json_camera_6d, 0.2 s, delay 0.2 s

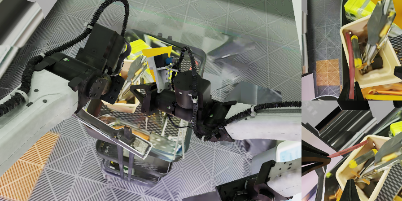R -46 -32 586, -82 -32 47, 56 -28 78, 0. L -122 -46 563, -6 -7 100, 90 42 8, 9. Camera 639, 13 -46 -88
{"right": {"position": [-0.046, -0.032, 0.586], "rotation": [0.117, -0.908, -0.403, 0.558, -0.275, 0.782], "gripper": 0.000}, "left": {"position": [-0.122, -0.046, 0.563], "rotation": [0.425, -0.904, -0.038, 0.903, 0.421, 0.085], "gripper": 0.009}}

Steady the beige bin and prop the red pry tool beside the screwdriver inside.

{"right": {"position": [-0.048, -0.018, 0.608], "rotation": [0.069, -0.925, -0.373, 0.588, -0.264, 0.765], "gripper": 0.000}, "left": {"position": [-0.122, -0.046, 0.563], "rotation": [0.423, -0.905, -0.040, 0.904, 0.418, 0.087], "gripper": 0.000}}
